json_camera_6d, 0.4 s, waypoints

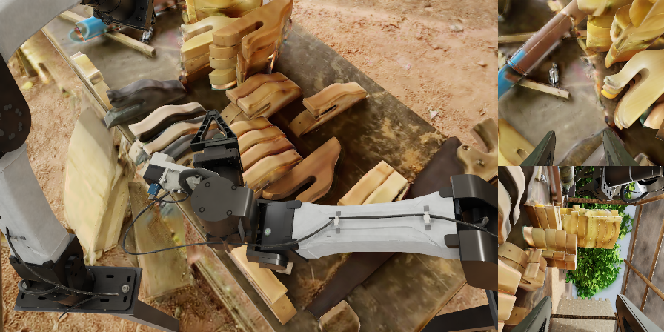R -54 -61 579, -13 -87 48, -7 -48 -87, 63. L -221 -306 728, 12 -16 98, 97 23 -8, 48. Camera 657, -2 -47 -88
{"right": {"position": [-0.054, -0.061, 0.579], "rotation": [-0.989, 0.147, 0.003, -0.074, -0.479, -0.875], "gripper": 0.063}, "left": {"position": [-0.221, -0.306, 0.728], "rotation": [0.215, -0.960, -0.178, 0.969, 0.232, -0.081], "gripper": 0.048}}

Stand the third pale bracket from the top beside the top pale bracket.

{"right": {"position": [-0.056, -0.066, 0.560], "rotation": [-0.988, 0.150, -0.027, -0.048, -0.476, -0.878], "gripper": 0.063}, "left": {"position": [-0.130, -0.311, 0.730], "rotation": [0.619, -0.718, -0.318, 0.655, 0.696, -0.295], "gripper": 0.049}}
